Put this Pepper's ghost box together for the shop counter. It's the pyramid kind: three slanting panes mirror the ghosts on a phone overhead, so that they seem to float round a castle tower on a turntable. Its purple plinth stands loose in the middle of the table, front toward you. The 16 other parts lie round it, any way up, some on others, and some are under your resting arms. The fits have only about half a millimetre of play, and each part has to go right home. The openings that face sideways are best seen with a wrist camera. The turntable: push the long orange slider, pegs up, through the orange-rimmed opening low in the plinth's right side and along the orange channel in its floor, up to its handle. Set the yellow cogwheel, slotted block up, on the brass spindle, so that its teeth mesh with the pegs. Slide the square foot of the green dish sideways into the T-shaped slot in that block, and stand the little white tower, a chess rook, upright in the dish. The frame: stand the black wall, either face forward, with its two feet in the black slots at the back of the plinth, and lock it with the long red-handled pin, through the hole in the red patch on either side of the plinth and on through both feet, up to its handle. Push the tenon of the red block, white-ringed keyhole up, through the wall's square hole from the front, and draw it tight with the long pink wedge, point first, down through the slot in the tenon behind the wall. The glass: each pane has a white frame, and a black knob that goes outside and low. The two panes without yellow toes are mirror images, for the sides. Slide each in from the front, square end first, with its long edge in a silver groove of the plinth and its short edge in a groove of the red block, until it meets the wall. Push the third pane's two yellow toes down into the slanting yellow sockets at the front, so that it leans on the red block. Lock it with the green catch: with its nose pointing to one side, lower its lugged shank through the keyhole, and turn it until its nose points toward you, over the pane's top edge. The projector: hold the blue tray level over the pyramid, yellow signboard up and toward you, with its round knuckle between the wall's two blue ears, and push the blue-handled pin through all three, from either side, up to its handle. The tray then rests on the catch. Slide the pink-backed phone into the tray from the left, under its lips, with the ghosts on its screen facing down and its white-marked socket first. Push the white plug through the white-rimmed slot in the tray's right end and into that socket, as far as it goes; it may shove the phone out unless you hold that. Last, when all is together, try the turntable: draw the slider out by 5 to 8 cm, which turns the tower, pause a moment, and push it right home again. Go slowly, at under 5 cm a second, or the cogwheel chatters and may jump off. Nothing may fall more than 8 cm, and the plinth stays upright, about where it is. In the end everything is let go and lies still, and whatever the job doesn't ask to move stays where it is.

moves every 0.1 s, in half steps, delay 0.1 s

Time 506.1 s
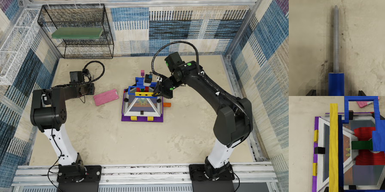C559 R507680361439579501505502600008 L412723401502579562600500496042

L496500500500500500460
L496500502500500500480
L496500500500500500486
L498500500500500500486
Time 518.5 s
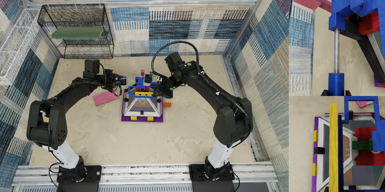C559 R507680361439579501505502600008 L469684391566556551497569428016

L512500499
L516500499
L516500499
L512500499
L506500500
hold
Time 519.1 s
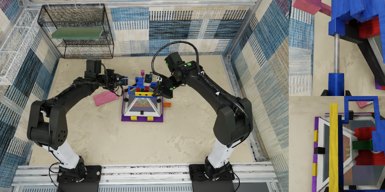C559 R507680361439579501505502600008 L470684391565556551496569428016

hold
hold
hold
hold
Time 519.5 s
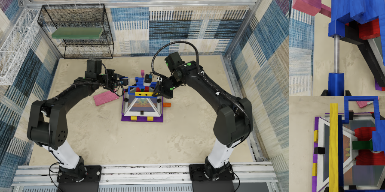C559 R507680361439579501505502600008 L471684390565556551496569428016

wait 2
R500500500498500498518
R500500500498500498518
R500500502500500500514
R498498506
R496498506
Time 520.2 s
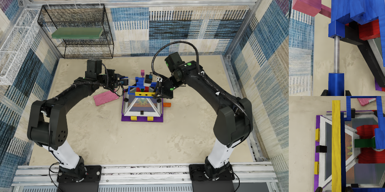C559 R508680360440580500505504600024 L471684390565556551496569428016

R496498506
R504488506
R511480507
R518472505
R522472500
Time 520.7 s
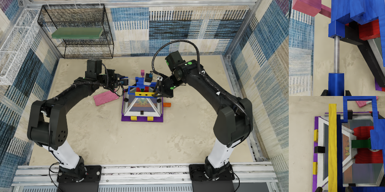C559 R508679361440580501505503600024 L471684390565556551496569428016

R527470494
R527466488
R528460478502494498500
R527456466506492494500
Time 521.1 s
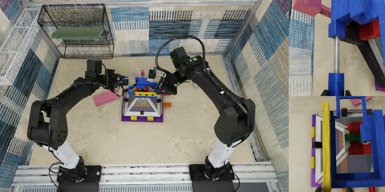C559 R512674363440580503507502600024 L471684391565556551497570428016

R512470447517492483500
R501480434528492472500
R494496429539494469500
R489514437543498467500
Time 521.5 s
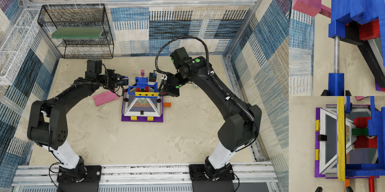C559 R513671356447585506503494600024 L471684391565556551497570428016

R498546470542508473475
R500566498544514479475
R499568516541516485491
R496566522539514493500
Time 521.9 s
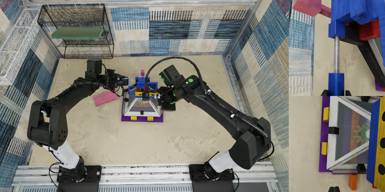C559 R512681346460590519499479598000 L471684391565556551497570428016

R494558524538514499500
R496560520538512503500
R494534520532510505500
R495532516532510506500
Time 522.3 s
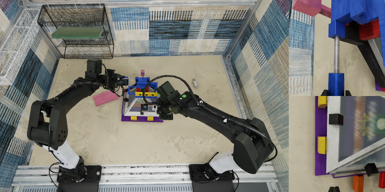C559 R513696345468590530501468595000 L471684391565556551497570428016

R499534512533510509500
R506556498532510506500
R504534502526508506500
R501530508529508508500
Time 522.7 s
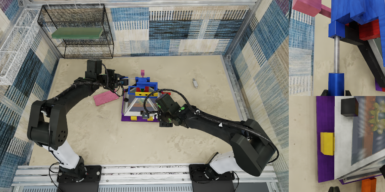C559 R515707343470587538503461592000 L471684391565556551497570428016

R499528514531508512500
R502532506525508510500
R499524514521508508500
R488516529521506510500
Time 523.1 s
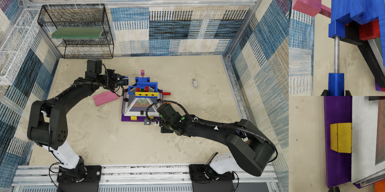C559 R517715342471584546505453588000 L471684391565556551497570428016

R488522529515506507500
R490524523512504505500
R492518519510502505500
R495514518510502505500
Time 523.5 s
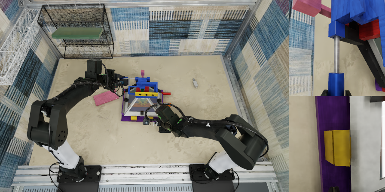C559 R515719345470581550508450586000 L471684391565556551497570428016

R499510510508502505500
R502512502506500502500
R504512496
R506514494
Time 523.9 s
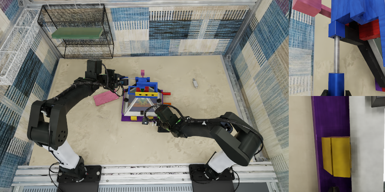C559 R513721346469580551508448585000 L471684391565556551497570428016

R508516495
R508518495
R511520493
R513520491
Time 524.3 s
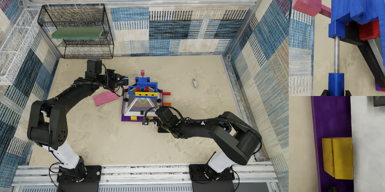C559 R513721347468578553510447584000 L471684391565556551497570428016

R517520489
R517520487
R517520487
R517520487496500494500
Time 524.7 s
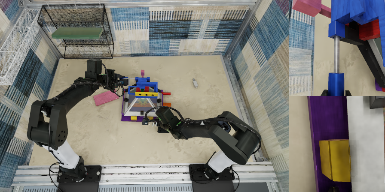C559 R513721347466577555511446583000 L471684391565556551497570428016

R517520487494500494500
R517520487495500492500
R517520485495500492500
R515520485493500491500
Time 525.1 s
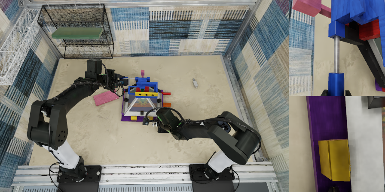C559 R513721347465576555511445583000 L471684391565556551497570428016

R517520487493500491500
R517520487493500491500
R515518487495500492500
R513518487495500492500
R513518487495500492500
R515518489495500492500
R515518489495500492500
R515516489495500492500
R515516489495500492500
R515518489495500492500
R515518489495500492500
R515518489495500492500
R515518489495500492500 L504500500
R515516489495500492500 L510500501
R515516489495500492500 L512500501
R515518489493500491500 L518500501
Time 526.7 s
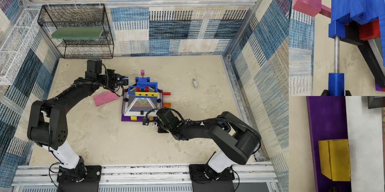C559 R513721347465575556511444582000 L471684390565556551497570428016

R515516489495500492500 L520500500
R515516489495500492500 L522500500
R513518487493500491500 L522500502500502498490
R515518489493500491500 L522502502
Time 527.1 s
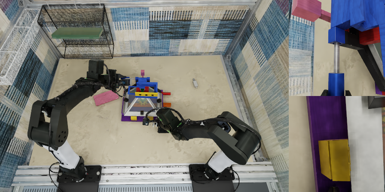C559 R513721347465575556511444582000 L473684390565556552497570428016

R515516489495500492500 L522502502
R515516489494500494500 L522502502
R513518489493500491500 L520502500498498498490
R515518489493500491500 L516500497498496500490
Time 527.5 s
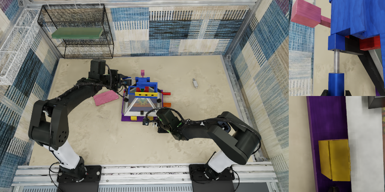C559 R513721347465575556511444582000 L475684390565556552497570428016

R513516487493500491500 L512502501498496496490
R513516487493500491500 L508506503499498492490
R513518487493500491500 L508504505500504494490
R515516489493500491500 L509504507500508496490
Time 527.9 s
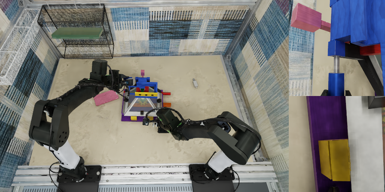C559 R513721347465575556511444582000 L476684390565555552499569428016

R515518489493500491500 L514500505500510500490
R515518489493500491500 L518498503500510506490
R513516487492500493500 L518498501500506506490
R513518487493500491500 L518496501502500506490
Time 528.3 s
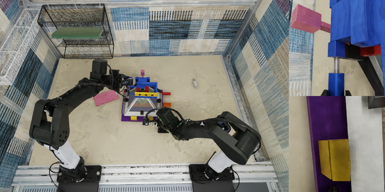C559 R513721347465575556511444582000 L476684390565556551498569428016

R513518487493500491500 L518498499502498502490
R513516487493500491500 L520500496502496498490
R515516489493500491500 L518500499502500498490
R515518489493500491500 L516502503502504498490
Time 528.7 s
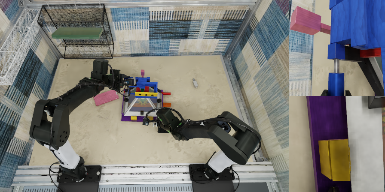C559 R513721347465575556511444582000 L477684390565556552498569428016

R515518489493500491500 L522500502
R513518487492500493500 L526500500
R513516487492500493500 L528500502
R513516487493500491500 L530500502
R513516487492500493500 L534500501
R513518487492500493500 L536500501
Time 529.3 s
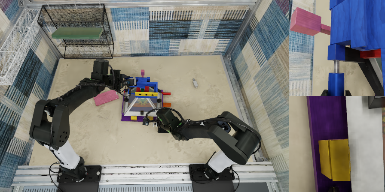C559 R513721347465575556511444582000 L477684390564556552498569428016

R513518487492500493500 L532502501
R513518487492500493500 L530502500
R513516487492500493500 L524502502
R513516487492500493500 L520502502498506498490
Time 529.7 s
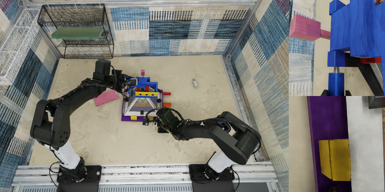C559 R513721347465575556511444582000 L479684390564556553498570429016

R511516487492500493500 L520502502498504498490
R511516487492500493500 L520502502
R511516487492500493500 L518502501
R513516487492500493500 L518502501
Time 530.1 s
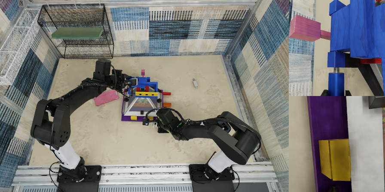C559 R513721347465575556511444582000 L479684390564556553498570428016

R513516487492500493500 L518502501
R513516487492500493500 L518502501
R513516487492500493500 L518502501
R513516487492500493500 L518502501
R513516487492500493500 L518502501
R511516487492500493500 L518502501
R511516487492500493500 L518502501
R513516487492500493500 L510502501498502498508
R513516487492500493500 L500502500
R513516487492500493500
R511516487492500493500
R513518487492500493500 L502502500
R513516487492500493500 L502500502498506500500
R513518487492500493500 L506498498
R511516487492500493500 L510496495498504502500
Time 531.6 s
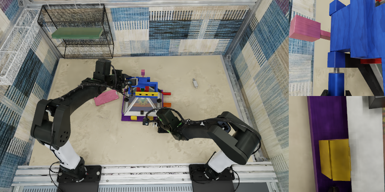C559 R513721347465575556511444582000 L479684390564556552498569428016

R513516487492500493500 L513498493
R513516487492500493500 L511498491500500500500
R513516487492500493500 L511500493500502498500
R513516487492500493500 L508502495500502496500
R513516487492500493500 L510502495500504496500
R511516487492500493500 L512500497500506496500
R511516487492500493500 L516498495500508498500
R513516487492500493500 L519494493500508500500
R513516487492500493500 L521494492500506500500
R513516487492500493500 L521494490500504500500
R513516487492500493500 L521496490500502498500
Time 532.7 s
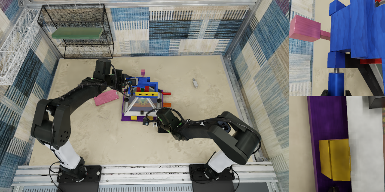C559 R513721347465575556511444582000 L480684390564557552498569428016

R513516487492500493500 L521498488500502496500
R511516487492500493500 L515498493
R511518487492500493500 L510498497500506498500
R513516487492500493500 L510498497
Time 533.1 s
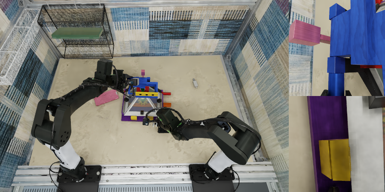C559 R513721347465575556511444582000 L481684390564556552498569428016

R513516489492500493500 L510500499500504498500
R513516487492500493500 L510498497
R511516487492500493500 L510498497
R511516487492500493500 L510498497
R513516487492500493500 L510498497
R513516487492500493500 L508498499
R513516487492500493500 L508498499
R513516487492500493500 L508498499
R513516487492500493500 L508500497
R511516487492500493500 L508498497
R511516487492500493500 L508498497
R513518487492500493500 L508498499
R513516487492500493500 L508498497
R513516487492500493500 L508498499
R511516487492500493500 L508498497
R513516487492500493500 L508498497
R513516487492500493500 L508498497500504498518
R513516487492500493500 L508498499500504498518
R511516487492500493500 L506496498500502498511
